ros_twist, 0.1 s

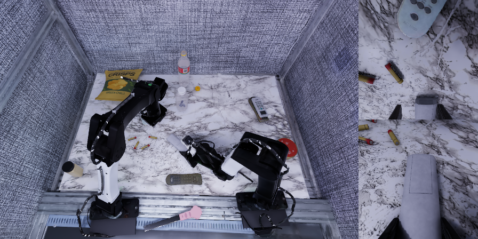R 248 -4 15, 60 62 -51, 72 -69 0, 44. L 359 124 95, 0 0 -100, 70 -71 0, 35. Camera -100 20 882, 51 0 -86, -5 -100 -3

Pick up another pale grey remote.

right_twist: {linear: {x: -0.001, y: -0.004, z: -0.001}, angular: {x: 0.00, y: 0.00, z: 0.00}}
right_gripper: {position: 0.020}
left_twist: {linear: {x: 0.000, y: 0.000, z: 0.000}, angular: {x: 0.00, y: 0.00, z: 0.00}}
left_gripper: {position: 0.034}
